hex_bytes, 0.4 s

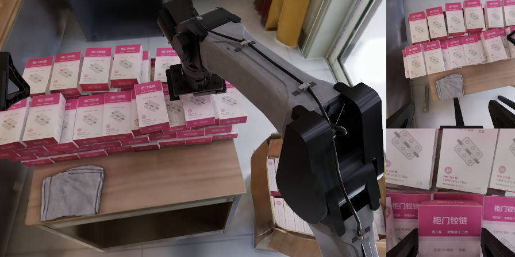R -13 500 405, -6 94 34, 99 0 16, 74. L -290 283 240, 1 88 48, 100 1 -5, 92. Camera 609, -3 86 52, 100 3 0

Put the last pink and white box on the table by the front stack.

8047FD7FE7F97F17FB000800800800800800800000
